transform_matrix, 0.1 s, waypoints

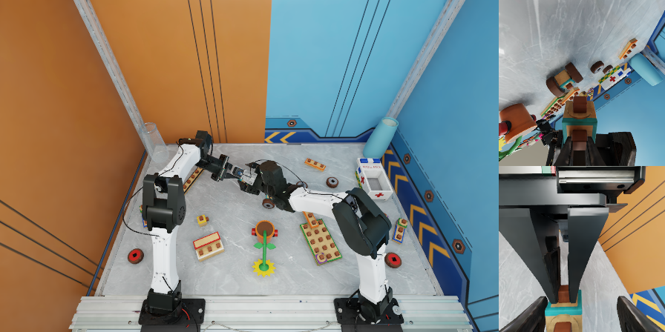R 443 83 148, 69 62 -37, 69 -42 59, 66. L 439 108 143, 0 -81 -58, 72 -40 56, 13. Camera -135 58 871, 65 1 -76, 0 -100 -1
right matrix: -0.210 0.689 0.693 0.443 0.661 -0.423 0.620 0.083 0.721 0.588 -0.367 0.148; gripper: 0.066
left matrix: 0.694 0.720 -0.001 0.439 0.419 -0.405 -0.813 0.108 -0.586 0.563 -0.583 0.143; gripper: 0.013

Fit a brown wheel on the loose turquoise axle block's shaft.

right matrix: -0.182 0.708 0.682 0.443 0.673 -0.416 0.611 0.084 0.717 0.571 -0.401 0.122
left matrix: 0.692 0.722 -0.007 0.439 0.417 -0.407 -0.813 0.109 -0.590 0.559 -0.583 0.142; gripper: 0.000
